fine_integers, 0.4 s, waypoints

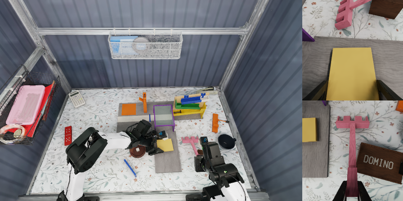R 164 -282 117, 51 2 -86, 3 -100 -1, 14. L 282 -97 33, 7 -74 -67, -100 -9 0, 73. Camera -113 -45 925, 63 0 -78, -2 -100 -1
16449,-28219,11681,-30152,-411,-8181,1407,28231,-9748,3338,18185,-16580,8089,7270

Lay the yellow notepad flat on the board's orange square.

16440,-28238,11691,-30146,-382,-8185,0,26054,-4768,6269,20200,-14465,9612,6720
